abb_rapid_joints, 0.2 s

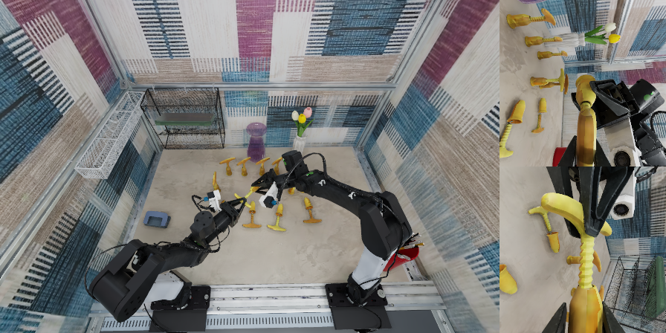R joints 30 103 74 -12 -46 -106, 342 35 189, 9 88 -47, 34 41 85, 29. L joints -33 74 12 61 11 -84, 283 84 189, 72 -70 -3, -4 -8 100, 12. Camera -113 60 883, 63 0 -78, -1 -100 -1
T_ROB_R: MoveAbsJ [30.3,102.5,73.6,-12.0,-45.5,-105.8], vmax, fine, tool0;
T_ROB_R: g_MoveTo 28.5;
T_ROB_L: MoveAbsJ [-32.8,74.3,12.4,61.2,11.5,-84.3], vmax, fine, tool0;
T_ROB_L: g_MoveTo 12.2;

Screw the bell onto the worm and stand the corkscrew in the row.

T_ROB_R: MoveAbsJ [31.6,102.9,73.7,-13.0,-45.7,-105.8], vmax, fine, tool0;
T_ROB_R: g_MoveTo 0.0;
T_ROB_L: MoveAbsJ [-33.2,75.8,12.0,63.3,10.4,-57.0], vmax, fine, tool0;
T_ROB_L: g_MoveTo 0.0;
